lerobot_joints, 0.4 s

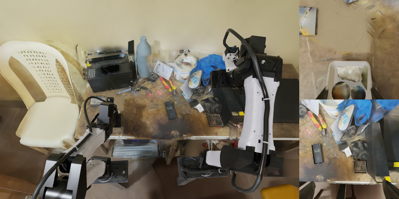R joints -14 77 99 -85 -5 -11, 269 -282 309, 47 -2 -88, -3 -100 1, 92. L joints -10 64 21 -9 -4 -5, 270 199 38, 62 -3 -79, -4 -100 0, 50. Camera -127 27 845, 53 -2 -85, -5 -100 0
{"right_j1.pos": -14.3, "right_j2.pos": 76.7, "right_j3.pos": 99.0, "right_j4.pos": -85.1, "right_j5.pos": -5.0, "right_j6.pos": -11.2, "right_grip.pos": 100, "left_j1.pos": -9.7, "left_j2.pos": 64.3, "left_j3.pos": 20.6, "left_j4.pos": -8.9, "left_j5.pos": -4.2, "left_j6.pos": -5.2, "left_grip.pos": 54}

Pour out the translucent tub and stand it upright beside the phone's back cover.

{"right_j1.pos": -14.3, "right_j2.pos": 76.7, "right_j3.pos": 99.0, "right_j4.pos": -85.1, "right_j5.pos": -5.0, "right_j6.pos": -11.2, "right_grip.pos": 100, "left_j1.pos": -18.9, "left_j2.pos": 75.2, "left_j3.pos": 42.9, "left_j4.pos": -33.2, "left_j5.pos": -14.3, "left_j6.pos": -28.2, "left_grip.pos": 49}
